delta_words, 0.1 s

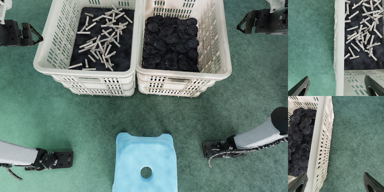R 395 398 386, -4 84 55, 100 2 4, 92. L -375 408 323, 10 86 50, 99 -11 -1, 92. Camera 732, 3 95 30, 100 -3 0

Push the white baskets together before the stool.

R right 3 up 13 near 7 tipaway 2 ccw 1 tipright 1 open 1 L left 27 up 24 away 1 tipaway 6 ccw 4 tipleft 5 open 1
